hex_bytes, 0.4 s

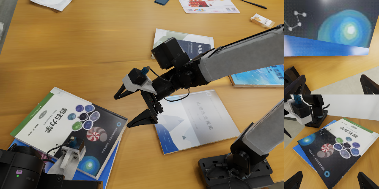R -4 462 293, -82 43 -39, -42 2 91, 95. L -121 511 87, 5 98 19, 97 0 -24, 95. Camera 567, 8 80 60, 100 -9 0

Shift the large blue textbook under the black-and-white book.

8008008008008008000007D37F38DB80A7FE802001
